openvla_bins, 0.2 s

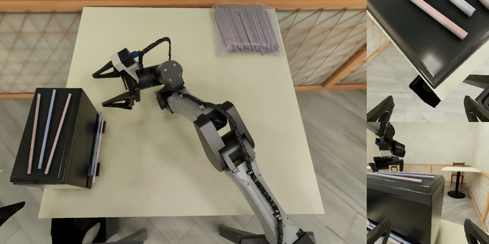R -216 -87 581, -91 30 -30, -40 -85 35, 92. L -389 152 478, 33 -11 94, 76 62 -20, 93. Camera 660, 3 -38 -92

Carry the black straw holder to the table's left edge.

129 126 127 128 128 128 255 128 128 127 128 129 128 254
